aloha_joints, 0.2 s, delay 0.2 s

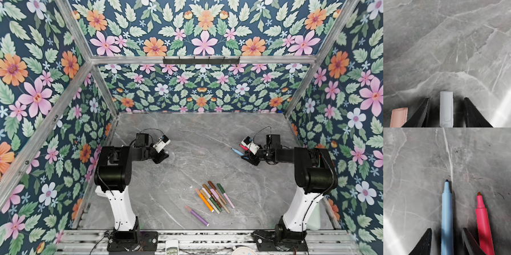R joints -4 111 54 -3 -36 -44, 412 -236 21, 44 56 -70, 77 -64 -2, 42. L joints 1 114 57 0 32 39, 428 217 14, 45 -53 -72, -75 -66 1, 41. Camera -113 57 903, 64 1 -77, 0 -100 -1
[0.009, 1.988, 0.994, -0.001, 0.564, 0.678, 0.44, -0.073, 1.940, 0.949, -0.044, -0.630, -0.764, 0.45]

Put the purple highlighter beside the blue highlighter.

[0.010, 1.903, 1.015, -0.076, 0.566, 0.680, 0.45, -0.059, 1.768, 0.980, -0.221, -0.616, -0.751, 0.45]
